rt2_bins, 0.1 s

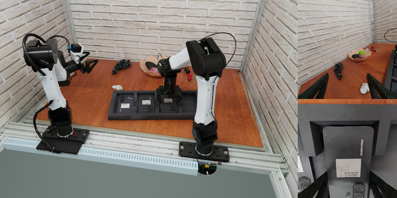R 289 -132 36, 21 2 -98, 17 -98 2, 78. L 359 288 224, 79 -61 10, -58 -78 -24, 76. Camera -601 -174 701, 80 13 -59, 16 -99 0

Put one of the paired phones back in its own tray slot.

0 131 128 136 129 127 129 152 128 128 128 128 128 128 42
